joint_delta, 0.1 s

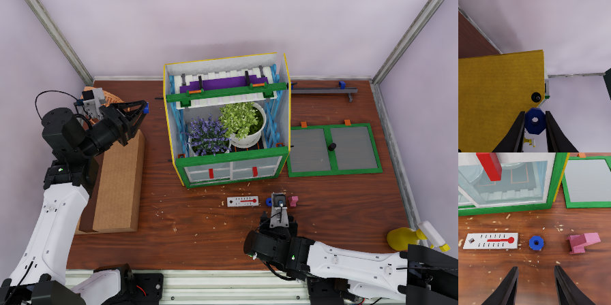R joints 71 77 29 -22 45 62, 188 -118 52, 75 1 -67, 2 -100 0, 46. L joints 7 74 57 5 48 -73, 398 221 313, 73 -67 -15, 2 -20 98, 26. Camera 9 11 875, 42 0 -91, -2 -100 -1

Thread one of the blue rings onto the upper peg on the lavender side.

R500500500500500500501 L498538539498496499474
